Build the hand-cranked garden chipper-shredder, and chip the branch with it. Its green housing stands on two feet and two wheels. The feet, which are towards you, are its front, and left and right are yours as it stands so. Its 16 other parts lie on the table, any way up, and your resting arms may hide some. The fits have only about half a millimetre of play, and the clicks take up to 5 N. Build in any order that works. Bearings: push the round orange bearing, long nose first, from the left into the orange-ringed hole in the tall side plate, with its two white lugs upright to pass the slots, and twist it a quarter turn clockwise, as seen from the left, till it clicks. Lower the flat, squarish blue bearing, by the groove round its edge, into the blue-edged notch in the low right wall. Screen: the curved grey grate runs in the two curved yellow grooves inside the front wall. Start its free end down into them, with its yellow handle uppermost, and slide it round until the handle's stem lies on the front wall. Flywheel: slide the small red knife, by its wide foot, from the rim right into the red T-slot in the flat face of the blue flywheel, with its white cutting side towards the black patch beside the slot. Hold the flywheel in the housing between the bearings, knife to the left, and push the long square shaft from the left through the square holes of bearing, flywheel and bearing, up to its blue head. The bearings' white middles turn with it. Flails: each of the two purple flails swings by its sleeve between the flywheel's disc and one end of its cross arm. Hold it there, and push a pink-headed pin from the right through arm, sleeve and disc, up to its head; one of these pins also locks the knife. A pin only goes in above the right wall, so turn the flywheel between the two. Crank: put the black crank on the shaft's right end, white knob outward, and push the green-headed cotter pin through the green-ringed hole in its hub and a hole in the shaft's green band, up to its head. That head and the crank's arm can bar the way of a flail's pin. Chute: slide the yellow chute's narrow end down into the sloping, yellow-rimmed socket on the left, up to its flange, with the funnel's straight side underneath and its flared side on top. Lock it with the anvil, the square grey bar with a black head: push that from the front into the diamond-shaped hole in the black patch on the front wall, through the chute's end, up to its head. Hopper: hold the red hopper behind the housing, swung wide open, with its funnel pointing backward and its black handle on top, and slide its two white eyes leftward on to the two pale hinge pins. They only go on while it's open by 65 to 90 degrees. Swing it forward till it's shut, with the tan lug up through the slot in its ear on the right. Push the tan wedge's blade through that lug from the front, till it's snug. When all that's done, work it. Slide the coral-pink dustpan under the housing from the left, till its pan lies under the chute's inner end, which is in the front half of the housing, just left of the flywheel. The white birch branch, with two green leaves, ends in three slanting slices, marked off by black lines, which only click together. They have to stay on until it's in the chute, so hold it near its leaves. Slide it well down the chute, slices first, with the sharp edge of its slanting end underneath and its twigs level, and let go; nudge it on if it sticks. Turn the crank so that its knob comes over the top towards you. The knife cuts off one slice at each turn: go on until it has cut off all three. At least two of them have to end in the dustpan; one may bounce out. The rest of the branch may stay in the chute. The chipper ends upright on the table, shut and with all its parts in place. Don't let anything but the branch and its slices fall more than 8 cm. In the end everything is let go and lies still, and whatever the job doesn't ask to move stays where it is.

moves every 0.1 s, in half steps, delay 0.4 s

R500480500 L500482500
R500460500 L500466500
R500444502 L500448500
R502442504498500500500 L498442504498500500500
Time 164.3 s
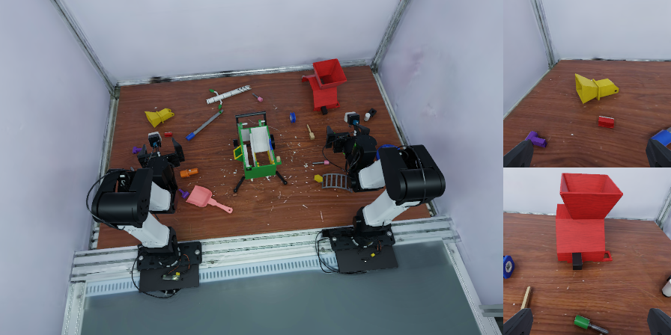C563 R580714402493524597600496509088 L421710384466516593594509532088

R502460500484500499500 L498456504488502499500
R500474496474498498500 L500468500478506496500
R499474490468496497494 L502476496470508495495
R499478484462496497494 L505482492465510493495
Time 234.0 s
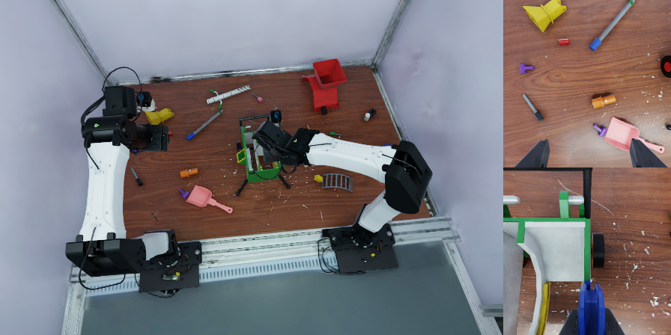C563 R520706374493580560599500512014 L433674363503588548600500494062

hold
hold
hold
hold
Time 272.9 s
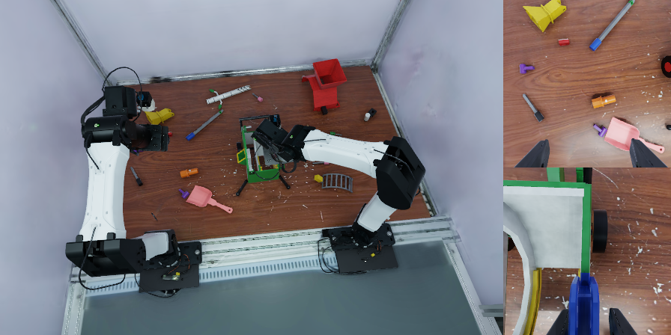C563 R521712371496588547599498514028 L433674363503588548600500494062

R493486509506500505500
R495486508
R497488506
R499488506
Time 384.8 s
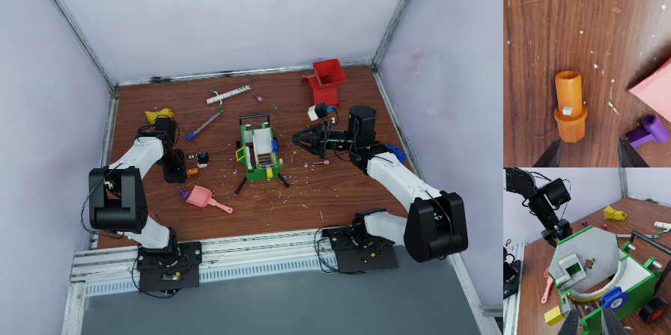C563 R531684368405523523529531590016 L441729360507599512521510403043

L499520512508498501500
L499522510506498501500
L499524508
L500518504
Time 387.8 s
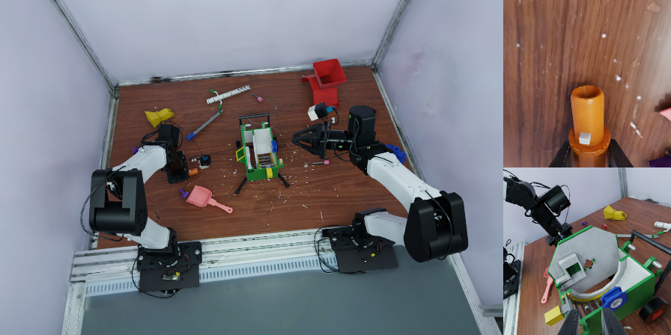C563 R531684368405523523529531590016 L440731365504598519523518404025

L487462491481458470490
L484474482475458470490
L484480480475458468490
L484482482475460468490
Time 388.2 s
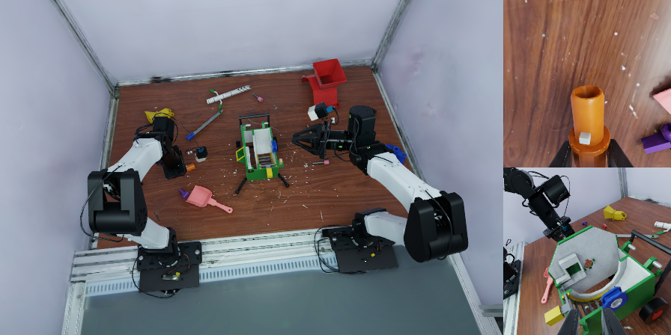C563 R531684368405523523529531590016 L438725365508598516537512408025

L482482482477460468490
L481486484477460468490
L481488484479458468490
L485494487479458468490
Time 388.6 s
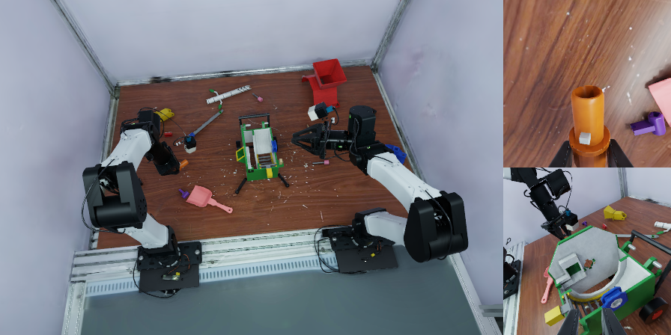C563 R531684368405523523529531590016 L434723363518598506557495418025

L485496489479458468490
L489500491479460468490
L491504493481458468490
L496508496481460468490
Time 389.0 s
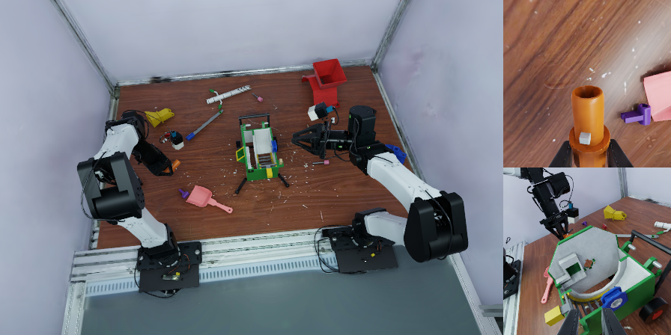C563 R531684368405523523529531590016 L429722361528596500570479431025

L498510498483460470490
L502510502486466475490
L506510505490472479490
L507510507495482484490
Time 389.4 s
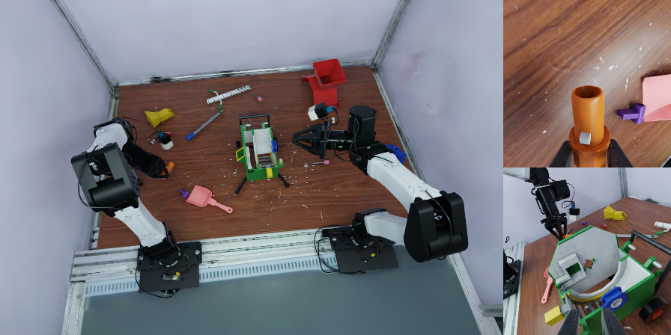C563 R531684368405523523529531590016 L425725359542591495579461454025

L507514507499488488490
L503514506503492492490
L504510504503494492490
L504512502503496494490
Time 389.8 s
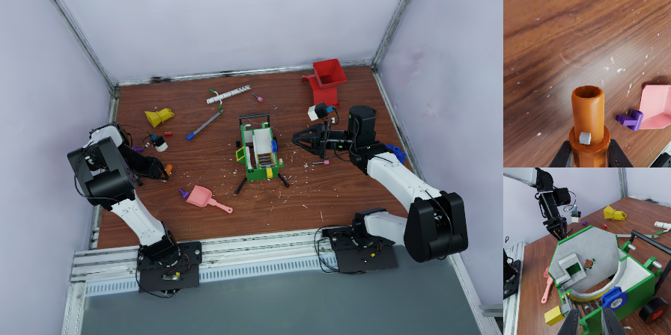C563 R531684368405523523529531590016 L425729358550586494581450468025

L502514502503496494490
L502516500503496494490
L504518500503496494490
L504512500503496494490
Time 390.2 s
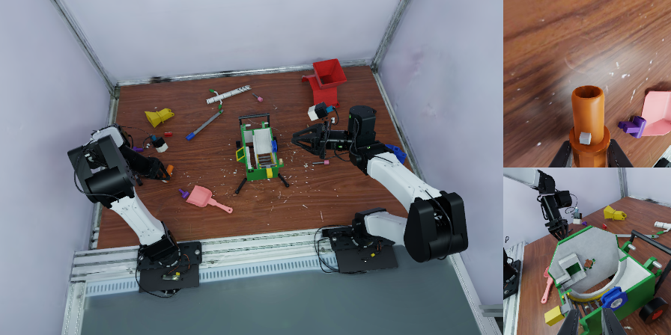C563 R531684368405523523529531590016 L425731359551586494581450470025

L502506500503496494490
L502500502503496494490
L502500500503496494490
L504500500503496494514
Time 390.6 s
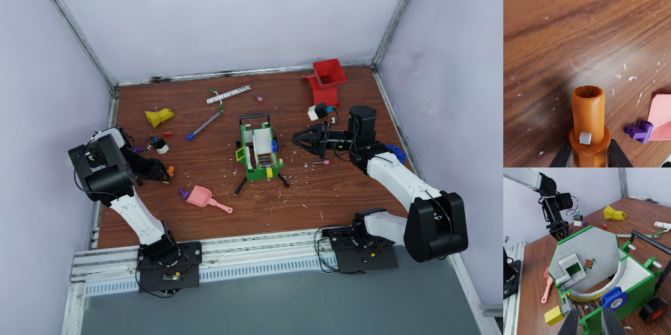C563 R531684368405523523529531590016 L425733359551586494581450470025

L502500500503496494512
L504498500503496494510
hold
hold
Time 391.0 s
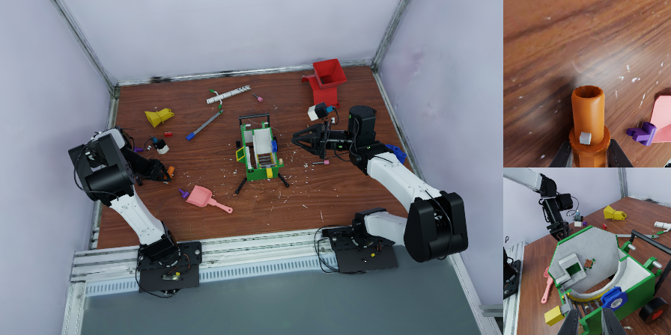C563 R531684368405523523529531590016 L425734359551586495581450470025

hold
hold
hold
hold
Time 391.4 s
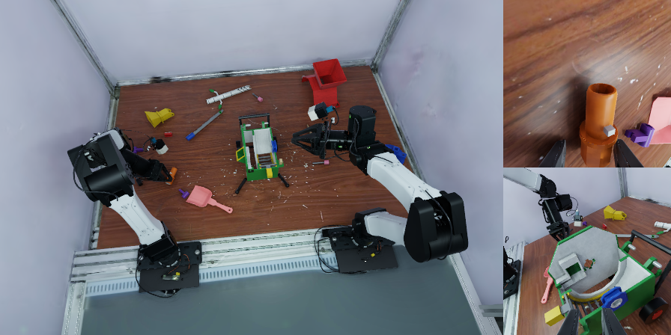C563 R531684368405523523529531590016 L426734359554584497580448471036

hold
L486480499
L474460500
L468450501504500502500
L470448501508502505500
L481456492517500510500
L485456489527498512500
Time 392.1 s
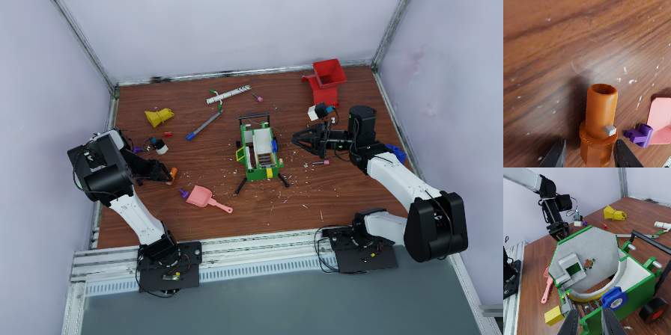C563 R531684368405523523529531590016 L425733359554584497580447472036

L488460483539496518500
L489468483546494520500
L492480481552492523504
L493484483554492523500
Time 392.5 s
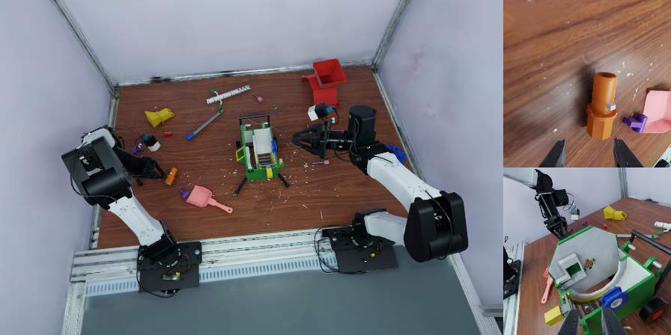C563 R531684368405523523529531590016 L421727359553585503582450472036

L493488485556492525500
L493488489558492525500
L495492493558494527500
L494492497558494527500
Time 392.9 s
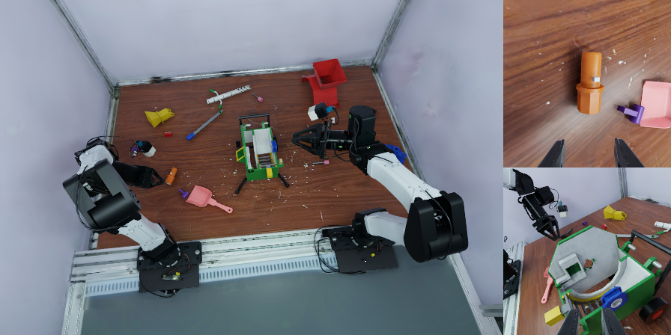C563 R531684368405523523529531590016 L421724352544586524588463469039

L495494508558494527505
L495496514558492527505
L493496528554494525500
L491492535548496522500
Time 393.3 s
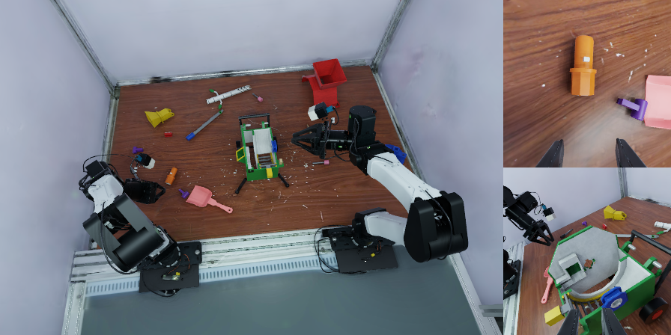C563 R531684368405523523529531590016 L423725345534582547593479469039

L486488541540496520500
L484486541531498517500
L484484539523498514500
L486484539517500512500
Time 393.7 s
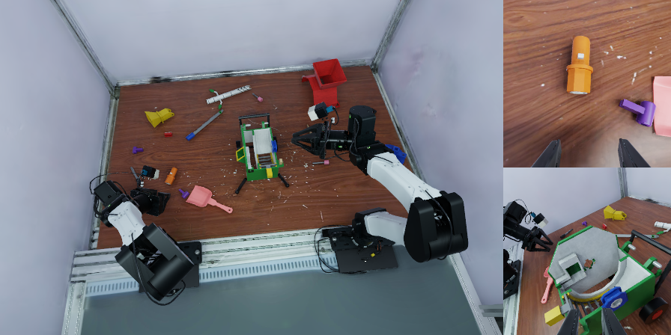C563 R531684368405523523529531590016 L425728345524572565596495471043

L487488535513500509500
L488490527511500509500
L486490519509498509500
L487488515509498511500
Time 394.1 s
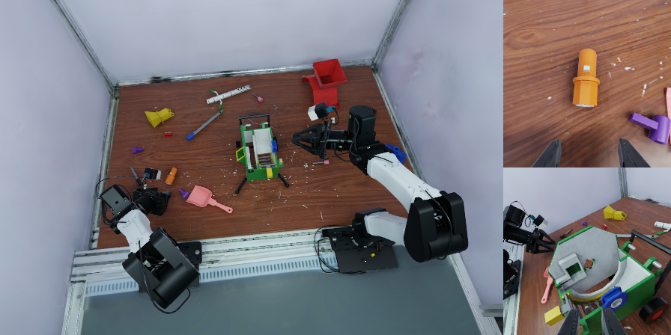C563 R531684368405523523529531590016 L425729348520566572596501472043

L487486515507500509500
L487486513507500511500
L489486513507500511500
L489488513505500509500
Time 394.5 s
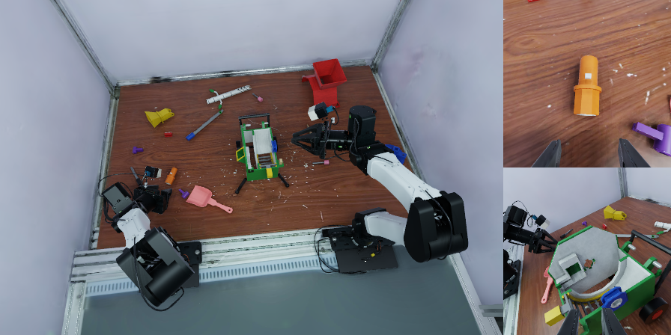C563 R531684368405523523529531590016 L425730349521565573596500472043

L489490509503498506500
L491494505
L494496503
L496496502
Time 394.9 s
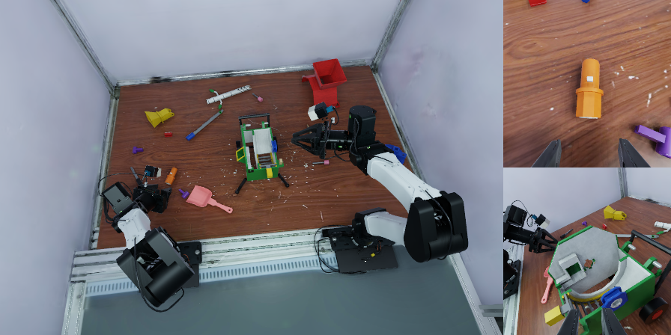C563 R531684368405523523529531590016 L425729351520564574596503472043

L496496502
L498496502
L498496502
hold
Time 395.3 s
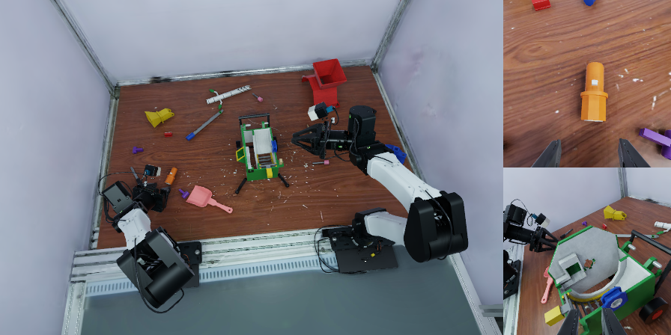C563 R531684368405523523529531590016 L424728351518564574596504473043

hold
hold
hold
L505480509490502501500
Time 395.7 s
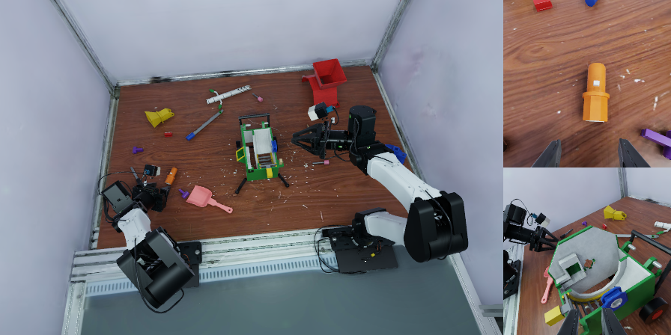C563 R531684368405523523529531590016 L423728351518564575596505473043

L509458517482502502500
L513436529467502505500
L516438528453498504500
L518474522442496503500
L515514511434492502500
L511554495436490502500
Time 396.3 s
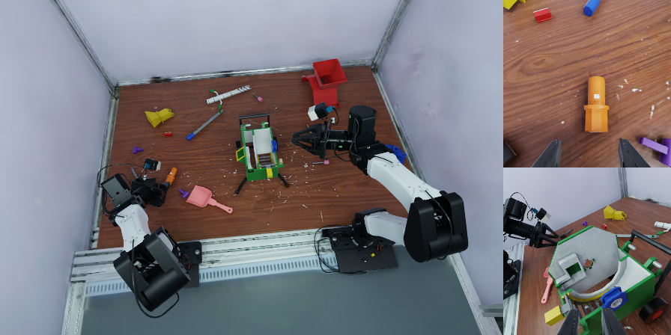C563 R531684368405523523529531590016 L424719356518567572595508469043

L505562486445490505500
L499552488459492506500
L499540492471494505500
L499532494480494504500
